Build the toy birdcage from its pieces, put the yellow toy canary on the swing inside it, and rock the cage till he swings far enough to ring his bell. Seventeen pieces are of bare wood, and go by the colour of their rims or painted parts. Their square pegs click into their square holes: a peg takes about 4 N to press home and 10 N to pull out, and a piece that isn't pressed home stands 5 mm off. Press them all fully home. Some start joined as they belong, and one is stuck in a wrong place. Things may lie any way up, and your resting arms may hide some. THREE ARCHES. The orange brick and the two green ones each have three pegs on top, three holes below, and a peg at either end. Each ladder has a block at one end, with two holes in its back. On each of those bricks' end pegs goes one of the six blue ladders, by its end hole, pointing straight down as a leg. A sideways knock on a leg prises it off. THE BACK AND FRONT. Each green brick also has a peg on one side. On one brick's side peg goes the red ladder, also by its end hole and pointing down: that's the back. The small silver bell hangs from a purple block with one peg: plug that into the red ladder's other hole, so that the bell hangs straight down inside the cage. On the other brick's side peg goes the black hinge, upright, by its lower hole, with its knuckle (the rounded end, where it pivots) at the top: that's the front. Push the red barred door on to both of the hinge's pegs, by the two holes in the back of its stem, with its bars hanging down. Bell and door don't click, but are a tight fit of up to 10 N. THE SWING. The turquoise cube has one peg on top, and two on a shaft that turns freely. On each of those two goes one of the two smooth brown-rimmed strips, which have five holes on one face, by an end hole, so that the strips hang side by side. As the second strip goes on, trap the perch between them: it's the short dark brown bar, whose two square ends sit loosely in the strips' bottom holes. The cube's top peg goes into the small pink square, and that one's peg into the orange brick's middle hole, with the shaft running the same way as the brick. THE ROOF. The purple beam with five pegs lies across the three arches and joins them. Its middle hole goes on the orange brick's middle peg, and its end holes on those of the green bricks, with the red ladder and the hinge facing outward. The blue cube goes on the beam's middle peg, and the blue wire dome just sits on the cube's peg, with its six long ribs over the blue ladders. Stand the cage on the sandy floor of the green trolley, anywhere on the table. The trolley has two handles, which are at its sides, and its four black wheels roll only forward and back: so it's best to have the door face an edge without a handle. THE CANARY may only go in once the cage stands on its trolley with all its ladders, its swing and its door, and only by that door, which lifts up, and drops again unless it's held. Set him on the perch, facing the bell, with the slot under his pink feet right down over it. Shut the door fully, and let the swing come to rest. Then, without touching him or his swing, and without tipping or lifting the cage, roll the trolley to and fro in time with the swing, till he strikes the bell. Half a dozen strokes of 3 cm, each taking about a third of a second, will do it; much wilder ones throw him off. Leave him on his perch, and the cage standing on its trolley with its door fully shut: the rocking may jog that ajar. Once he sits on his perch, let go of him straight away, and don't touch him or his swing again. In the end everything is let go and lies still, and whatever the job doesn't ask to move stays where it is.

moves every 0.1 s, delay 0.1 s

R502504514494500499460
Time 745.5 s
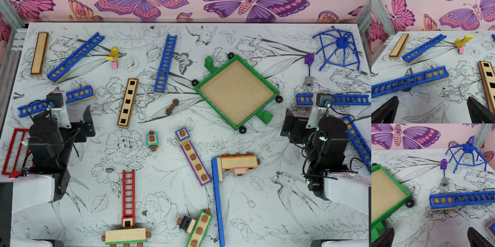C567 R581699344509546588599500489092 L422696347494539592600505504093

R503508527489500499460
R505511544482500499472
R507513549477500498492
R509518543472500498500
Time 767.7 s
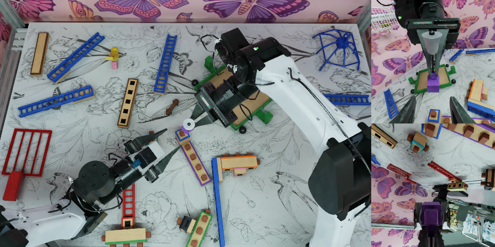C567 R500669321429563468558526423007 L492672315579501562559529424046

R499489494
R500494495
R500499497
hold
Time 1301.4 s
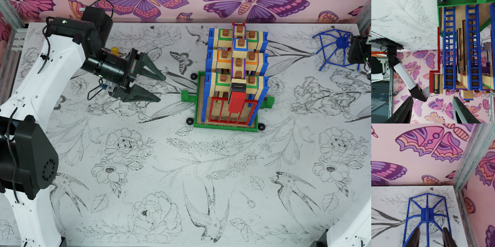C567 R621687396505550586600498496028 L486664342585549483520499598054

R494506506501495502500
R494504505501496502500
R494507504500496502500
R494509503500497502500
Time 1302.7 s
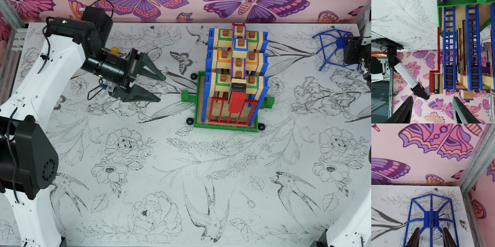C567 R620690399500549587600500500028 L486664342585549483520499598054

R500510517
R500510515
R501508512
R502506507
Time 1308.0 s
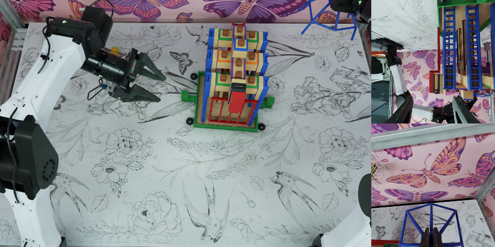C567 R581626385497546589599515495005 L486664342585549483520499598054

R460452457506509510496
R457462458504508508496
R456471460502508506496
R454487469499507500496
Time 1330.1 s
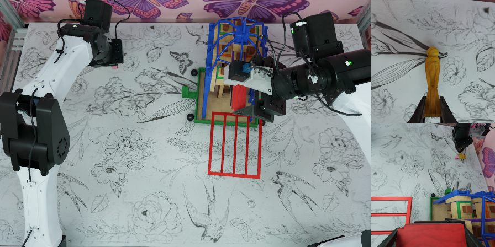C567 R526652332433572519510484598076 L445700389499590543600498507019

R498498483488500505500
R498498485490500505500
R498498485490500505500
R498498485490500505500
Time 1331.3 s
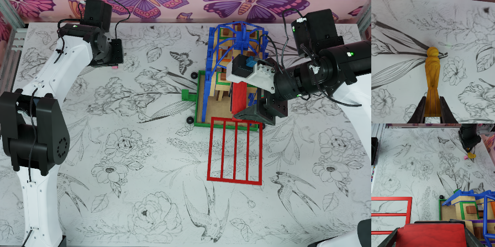C567 R526651328429570510511496599076 L445700389499590543600498507019

hold
L500491497502498501490
L501482494504496503490
L502472489507494506490
L502462485510493510490
L509457485515492511490
L514454489521491512490
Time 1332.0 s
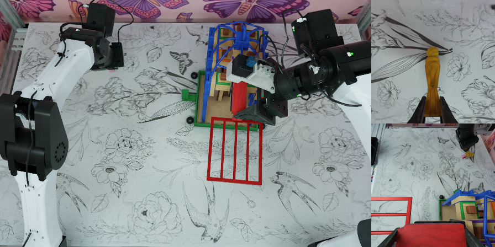C567 R526651328429570510511496599076 L444698385491589544599504511019

L513456491524489512490
L509459493526487511490
L506461495530484511490
L504461495533483511490
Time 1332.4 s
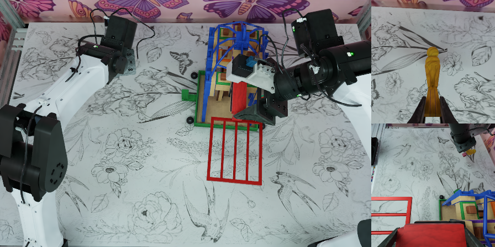C567 R526651328429570510511496599076 L450692379478579557597514518019

L509462493536483509490
L515461491539484507490
L521467483539485504490
L524472475539486502490
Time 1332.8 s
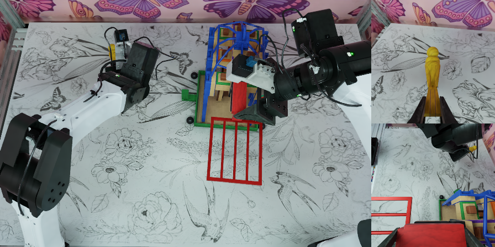C567 R526651328429570510511497599076 L455690374463558572593519532019

L520479468537486499490
L515483465537486496490
L509487465535485493490
L506491465534486491490
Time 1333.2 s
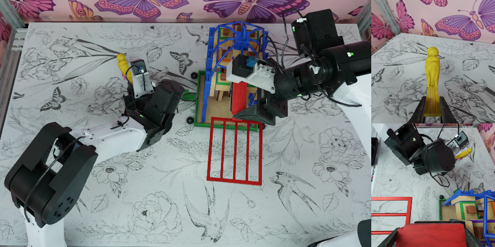C567 R526651328429570510511497599076 L463693363456535583590513542019

L514499462529489491490
L523510457525493493490
L535511453521498492490
L541508451520501489490
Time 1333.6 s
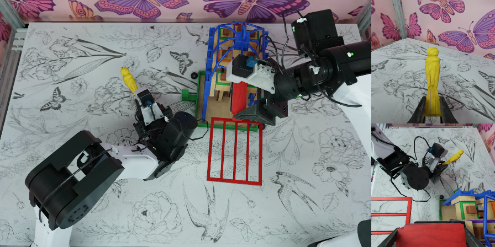C567 R526651328429570510511497599076 L470696351454517587588497548019

L542499453519504486490
L542495455518505484490
L541495454514508483490
L542496452512511483490
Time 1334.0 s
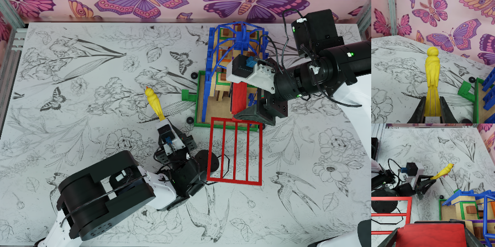C567 R526651328429570510511497599076 L487697336464508593591479537019

L543496452509514483490
L543497453506516484490
L545496456503517488490
L548495458501518491490
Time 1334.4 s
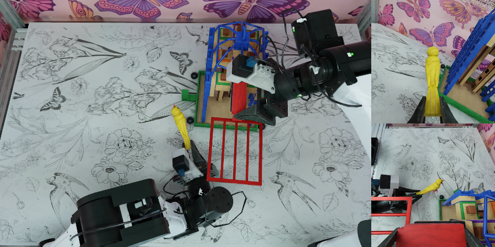C567 R526651328429570510511497599076 L502696320482504598591462518019

L551498469499520498490
L555500480498521503490
L550507497498519515490
L544513508498518525490
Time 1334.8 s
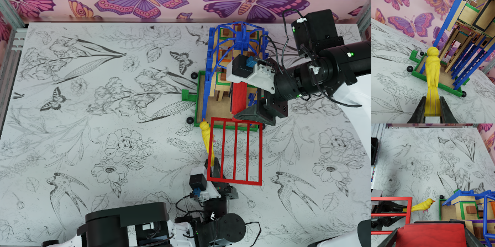C567 R526651328429570510511497599076 L517695310501505600591458501019

L530510519499513530490
L518504527501508531490
L508497536502504528490
L504494539502503525490
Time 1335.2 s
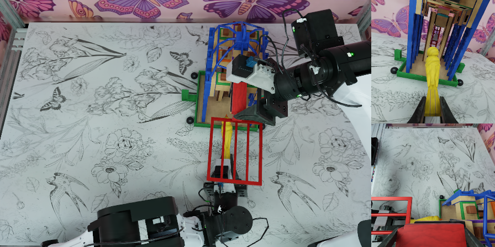C567 R526651328429570510511497599076 L526698315510507599598481492019

L504495526501503517490
L506497512500504511490
L507500502500504507490
L508501498500504505490
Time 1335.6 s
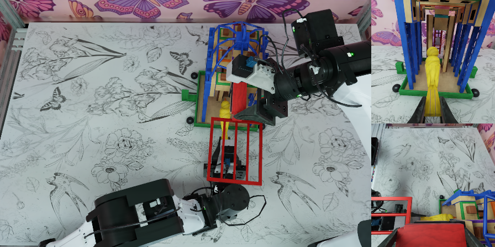C567 R526651328429570510511496599076 L525697325508507599600496493019

L507500498500503503490
L506500498500503502490
L505500498
L504501498
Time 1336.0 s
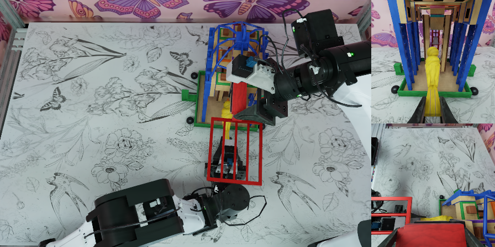C567 R526651328429570510511496599076 L525697325509507599600499491019

L503500498
L502500499
hold
hold
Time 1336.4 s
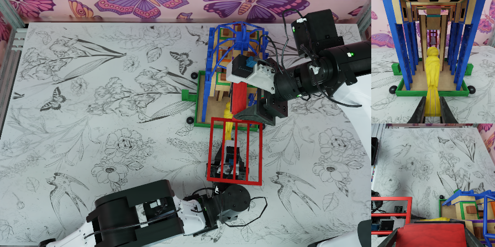C567 R526651328429570510511496599076 L527697324511507599599500489019

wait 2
L500501508
L502501517
L502501524
L500501528
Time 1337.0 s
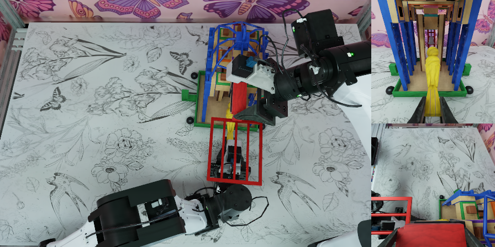C567 R526651328429570510511496599076 L528697325512507599599499488019

L497501522
L498501518
L500501515
L500500516
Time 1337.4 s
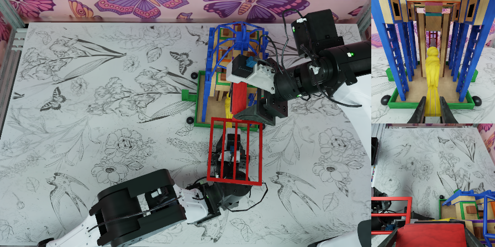C567 R526651328429570510511496599076 L528697332511507599599499489019

L500500515
L497500515
L497501514
L498501511
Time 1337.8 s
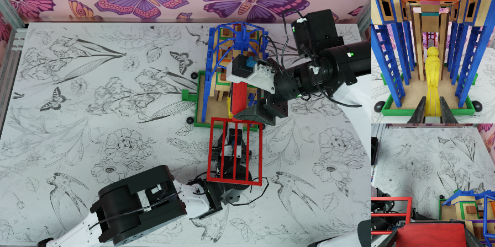C567 R526651328429570510511496599076 L529697335512507599599499488019

L498500511
L498500512
L497500511
L497500508
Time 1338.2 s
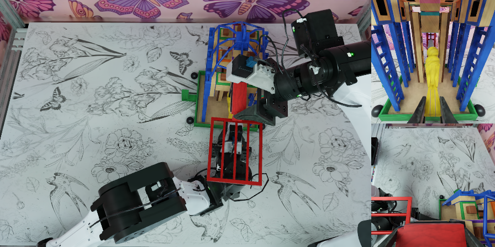C567 R526651328429570510511496599076 L529697337512508599599499488019

L496501506
L497500504
L497500504
L497500504
L497500504
L498500503
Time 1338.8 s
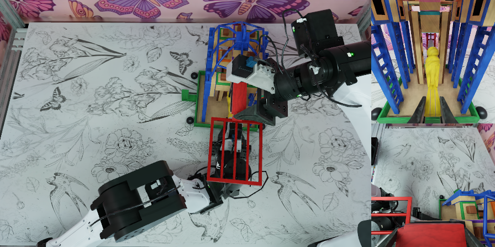C567 R526651328429570510511496599076 L529697339512508599599500488019

L499500502
hold
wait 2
L500500507
L500500512501500500490
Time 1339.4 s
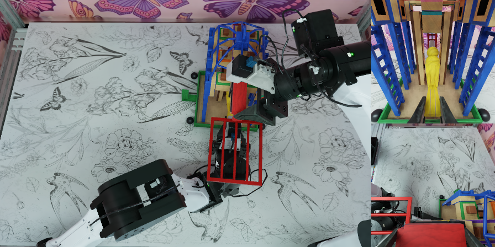C567 R526651328429570510511496599076 L529697339511508599599500489019

L499500513
L499500512
L501499510
L503497509
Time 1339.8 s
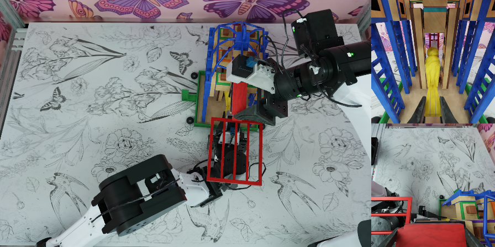C567 R526651328429570510511496599076 L528698344510508599599500490019

L502498508
L501499508
L501501508
L501501507
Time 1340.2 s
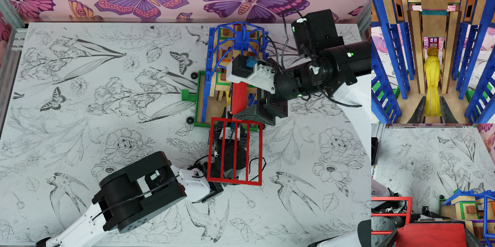C567 R526651328429570510511496599076 L529697346510507599599499490019

L501501504
hold
hold
hold
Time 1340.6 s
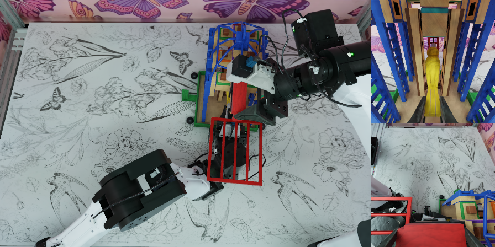C567 R526651328429570510511496599076 L529697348511507599599500489019

hold
L501501501499500500490
L502503501497501500490
L501505501496500500490
L500506501496500500490
L499505501496500499490
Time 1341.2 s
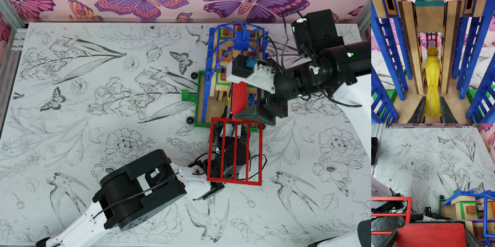C567 R526651328429570510511496599076 L530699348512510599599502488019

L499503502496500498490
L499503502496499497490
L499503502497499497490
L500502501499499496490
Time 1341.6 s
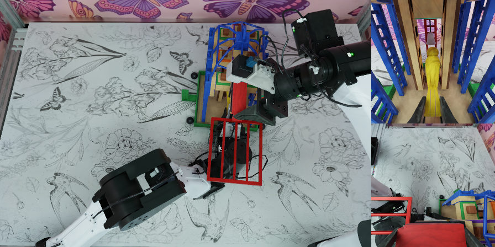C567 R526651328429570510511496599076 L530702348512514598599503488019

L499503501500499496490
L499504501500499497490
L499503501500499497490
L499501500500499497490
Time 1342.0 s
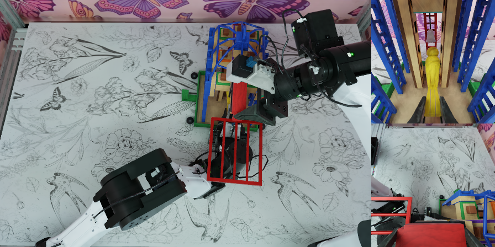C567 R526651328429570510511496599076 L530703348512515598599502488019

hold
hold
L499501500500499498526
L499501500500499498526
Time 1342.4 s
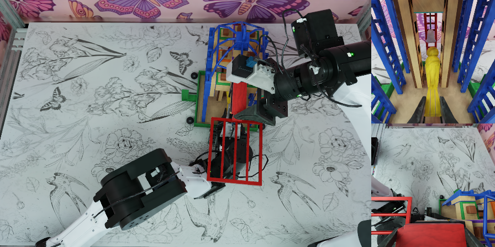C567 R526651328429570510511496599076 L530703348512515598599501488020

L499500500500499498521
hold
hold
hold
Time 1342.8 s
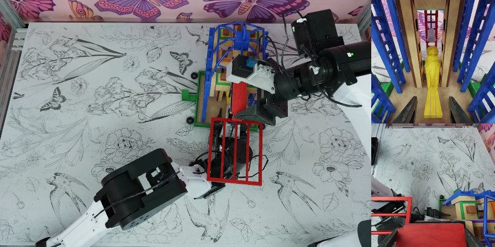C567 R526651328429570510511496599076 L530704348512515598599500488043

hold
hold
hold
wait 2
L499497494
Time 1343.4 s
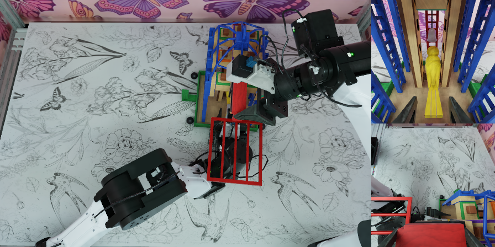C567 R526651328429570510511496599076 L530704348511515598599500489043

L499496487
L498496474
L497496461
L499491454
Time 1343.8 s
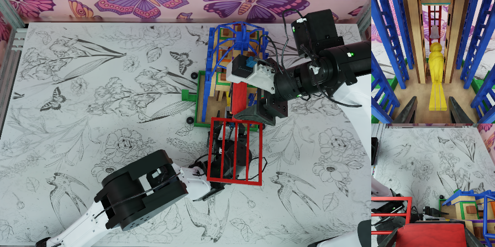C567 R526651328429570510511496599076 L528706345510516598599502490043

L501482458502501496500
L499478467502500495500
L496479475502499495500
L495483480501498496500
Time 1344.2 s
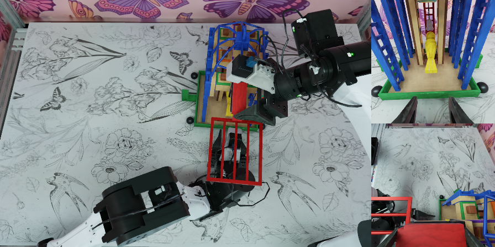C567 R526651328429570510511496599076 L529706332512516598599503487043

L496486482501499497500
L496488484
L496490485
L496489487
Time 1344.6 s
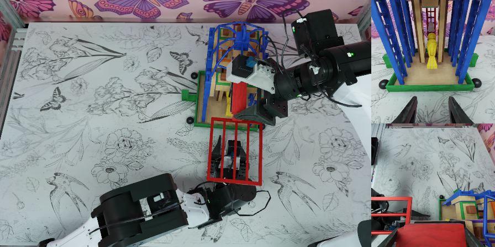C567 R526651328429570510511496599076 L528705328511516598599501488043

L497488487
L497488487
L498489489
L498490491
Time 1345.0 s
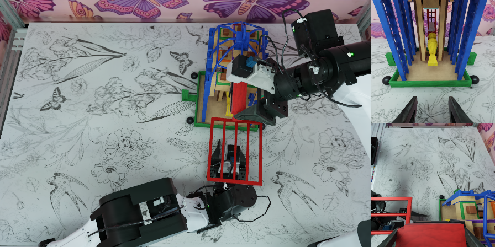C567 R526651328429570510511496599076 L528704325511515598599501489043

L497491494
L497491495
L497491495
L498490495
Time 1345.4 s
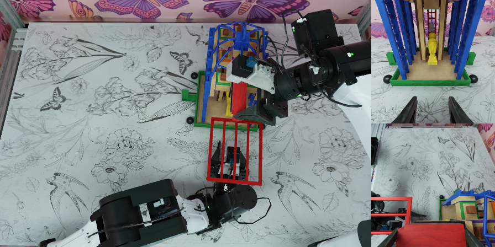C567 R526651328429570510511496599076 L527704324511515598599500489043

L499491496
L500495498
hold
L498504500
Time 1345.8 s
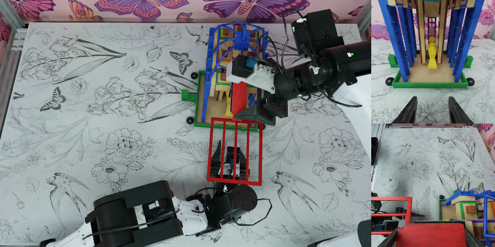C567 R526651328429570510511496599076 L527701323512514598599499489043

L499503500
hold
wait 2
L487503503500497501500
L473505506499493502500
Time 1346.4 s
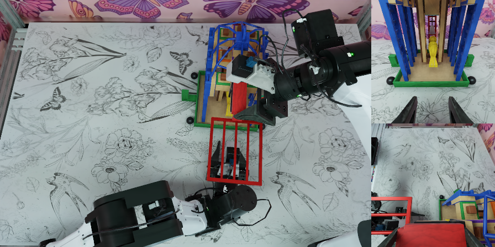C567 R526651328429570510511496599076 L527702323511515598599500489043

L458505516499490501500
L451500526499488499500
L441496535500484499500
L436495535500482500500
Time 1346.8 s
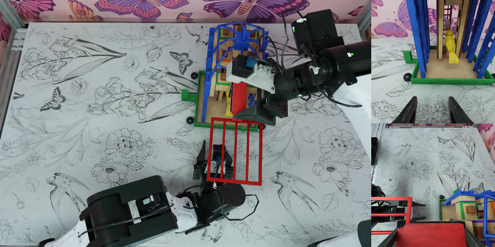C567 R526651328429570510511496599076 L515705327503517598600504497043

L437495530499483504500
L438496526498484507500
L445498524495487511500
L450500523493490513500
